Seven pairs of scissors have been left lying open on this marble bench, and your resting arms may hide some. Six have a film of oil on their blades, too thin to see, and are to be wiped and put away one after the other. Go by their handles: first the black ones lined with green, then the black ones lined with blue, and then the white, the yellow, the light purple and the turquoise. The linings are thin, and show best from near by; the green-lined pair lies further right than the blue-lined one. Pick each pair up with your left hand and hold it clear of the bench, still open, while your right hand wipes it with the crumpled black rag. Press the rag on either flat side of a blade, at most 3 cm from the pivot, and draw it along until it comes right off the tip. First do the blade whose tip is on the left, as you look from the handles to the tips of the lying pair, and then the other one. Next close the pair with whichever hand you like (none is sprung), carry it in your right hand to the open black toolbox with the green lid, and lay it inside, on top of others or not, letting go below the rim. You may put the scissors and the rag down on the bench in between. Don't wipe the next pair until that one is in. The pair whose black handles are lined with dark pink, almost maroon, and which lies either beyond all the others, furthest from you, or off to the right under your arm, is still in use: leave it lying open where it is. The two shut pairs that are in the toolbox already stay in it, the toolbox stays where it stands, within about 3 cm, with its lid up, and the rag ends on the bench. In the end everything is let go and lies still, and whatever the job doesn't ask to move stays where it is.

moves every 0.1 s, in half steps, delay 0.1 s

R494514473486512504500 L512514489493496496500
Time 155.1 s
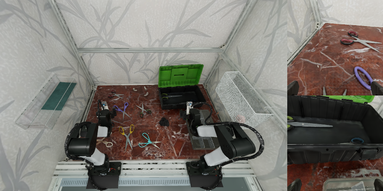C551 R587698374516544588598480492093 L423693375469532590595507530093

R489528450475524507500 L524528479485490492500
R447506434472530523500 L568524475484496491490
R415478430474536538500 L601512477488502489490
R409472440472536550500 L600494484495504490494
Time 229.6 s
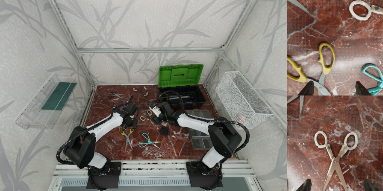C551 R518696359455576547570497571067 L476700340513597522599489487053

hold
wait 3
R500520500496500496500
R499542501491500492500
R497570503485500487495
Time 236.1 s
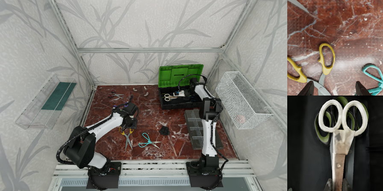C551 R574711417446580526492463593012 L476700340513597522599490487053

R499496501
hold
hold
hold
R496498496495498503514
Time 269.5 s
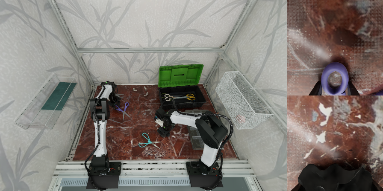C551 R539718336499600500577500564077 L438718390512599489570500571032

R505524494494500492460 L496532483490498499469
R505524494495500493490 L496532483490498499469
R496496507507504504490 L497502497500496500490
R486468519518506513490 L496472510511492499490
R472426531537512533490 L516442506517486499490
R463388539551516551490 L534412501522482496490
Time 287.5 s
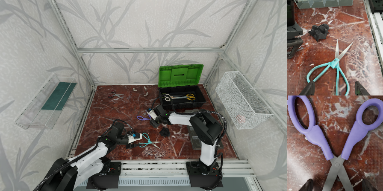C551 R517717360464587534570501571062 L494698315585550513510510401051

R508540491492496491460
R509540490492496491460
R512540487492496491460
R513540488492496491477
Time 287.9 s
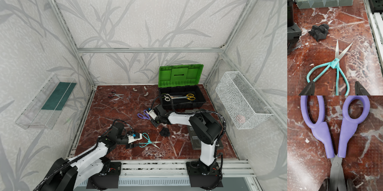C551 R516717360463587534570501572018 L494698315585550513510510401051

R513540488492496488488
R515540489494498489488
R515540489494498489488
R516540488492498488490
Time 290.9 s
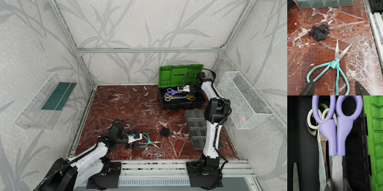C551 R582694417451579538500457590012 L494698315585550513510510401051

R477570501488488508490
R476538503494492510490
R478514504498496509490
R482492505502496507490
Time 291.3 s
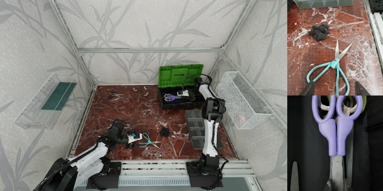C551 R583710417448581528496465593012 L494698315585550513510510401051

R485488505
R485486502502498504514
R486486504503498503513
R486486504503498503511
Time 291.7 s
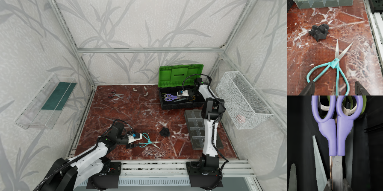C551 R582710417447580528496465593018 L494698315585550513510510401051

R486486501
R487486499
R490486499
R494486500
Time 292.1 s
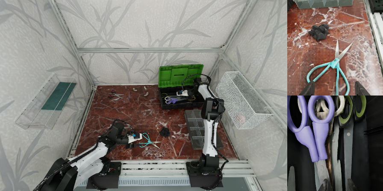C551 R581710417447580528496464593024 L494698315585550513510510401051

R497486500
R499464504507502501500
R500442508510504501500
R508408509514510496500
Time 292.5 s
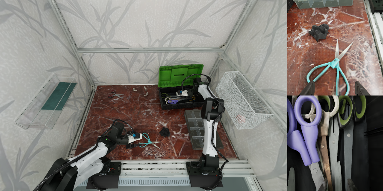C551 R581710417447580528495464593024 L494698315585550513510510401051

R513378509518518492500
R498376469498540490517
R482394430478562489517
R459430383453582490528
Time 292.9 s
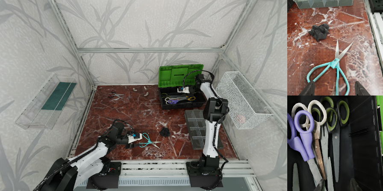C551 R580696415451580534503462593036 L494698315585551513510510401051

R451458363440596489520
R451476363443600489527
R458486366450604487517
R456490381467596489519
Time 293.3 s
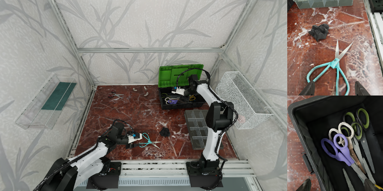C551 R568688393466590526536487592071 L494698315585551513510510401051

R453490394481588491511
R449498398493576493511
R446504404498566496506
R445518403503552497500
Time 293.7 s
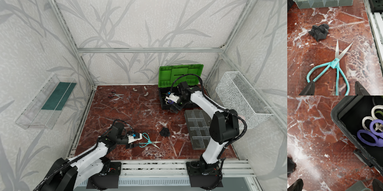C551 R556689371478595521565498576090 L494698315585551513510510401051

R443526401504542498500
R446534401506534500500
R446534404506530500500
R460528419503520500500
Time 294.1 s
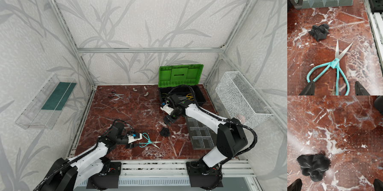C551 R544695349482597519574500568091 L494698315585551513510510401051

R472522432500512497500
R491510468501510499500
R502502494506510500500
R509496511508510500500
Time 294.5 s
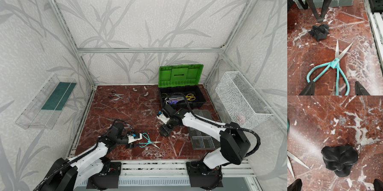C551 R538699336483597515575503566091 L494698315585551513510510401051

R509496511510508498500
R508496512510506498500
R508496512510506498500
R506496511507504498500
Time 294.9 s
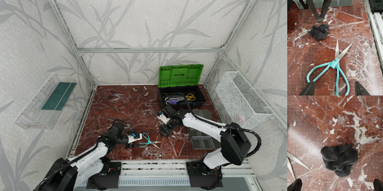C551 R538699336483597516576503565091 L494698315585551513510510401051

R505496510505502497500
R503500505
hold
hold
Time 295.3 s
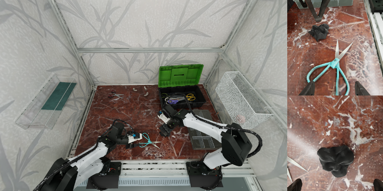C551 R539699337484597519577500564091 L494698315585551514510510401051

hold
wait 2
R497520497493500496500 L511500515514498494500
R495540493487500494500 L523502528525498487500
R497572492478498486500 L525534520521500489500
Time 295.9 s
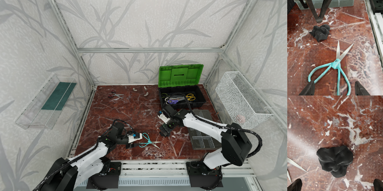C551 R539699337485597519577500564091 L495697316586549515510512401051

R497590492472498480500 L524562506514504494500
R496584496475500483500 L514568494499506501500
R494564500479500487500 L507556493493504505500
R492542503487500491500 L506532500493502505500
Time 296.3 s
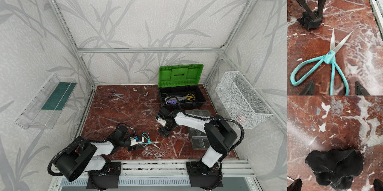C551 R540713335496600506577499564091 L496711314584553511508508401051

R493534505488500492500 L505530497489502506500
R497530500490500494500 L504524498490502505500
R501526496491500495500 L504518501492502503500
R502520494491500495500 L504516498492502503500
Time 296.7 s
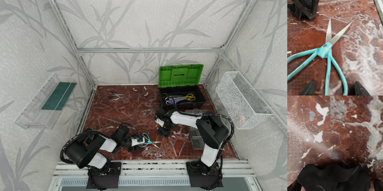C551 R539718336499600502577499564091 L496717313582557507507501400051

R504524493490500494500 L501522496490502505500
R504524493491500495460 L497522495492502506460
R504524493491500495460 L492520491493500507460
R507524493491500495460 L488520487493500507467
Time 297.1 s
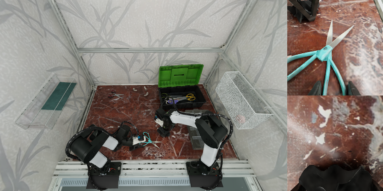C551 R539718336499600500577500564077 L498717315583556505506500400033

R507524493491500495460 L486520485493500507468
R507524493493500496460 L486520485493500507468
R507524493493500496490 L486520485493500507490
R496496504503502505490 L488514484496500507490
R487468515515506516490 L488506484499500504490
R473426527535510536490 L488506487
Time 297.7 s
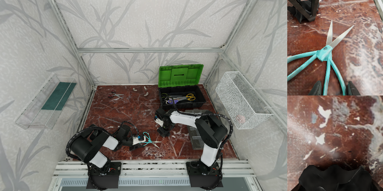C551 R539717337499600501577500564077 L498717315583556505506500400033

R464388535550514555490 L488508487
R465370533561522573490 L490490475504506498490
R466372532567526584490 L488472460509512492490
R470382527566528594490 L487444472515520486490
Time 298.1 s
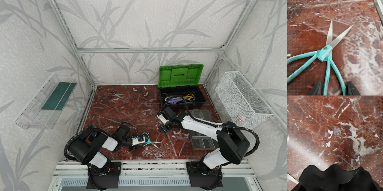C551 R536702339475593528581504558077 L497717313582556505506501400033

R469380529567526602490 L497418500522526482490
R468372536569522609490 L506412562515534484490
R471360538572520612490 L509414607504542490490
R478394534556514585490 L505430633493548499490
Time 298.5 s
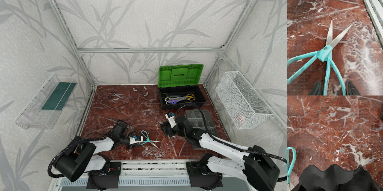C551 R536692339447562558583524551077 L495707319584554504498510401033

R487426526542510559490 L496448622482552505490
R489438525531506538490 L487454596475554507490
R491448522523502526490 L482454583469552507490
R493454517518502519490 L490458571476540500490
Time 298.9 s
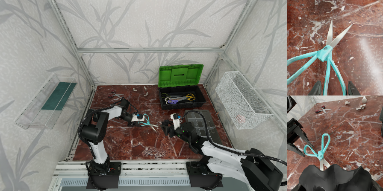C551 R535688340438539569578535551077 L495702349578561485477506403033

R495460514514500515490 L499460564484526494490
R495470509511500512490 L501466520487514494490
R495474509508500509490 L500470494488508492490
R495480506507500507490 L499474477488504495490
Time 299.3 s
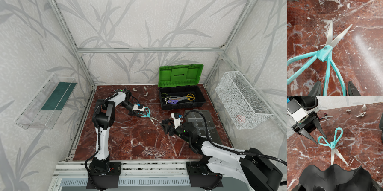C551 R535685342437533571577537552077 L496700363574561473464503407033

R496486504504498504490 L501476484490500494490
R497492503 L501478493493498493490
R499496501 L503478497495498493490
L504480498495498493490
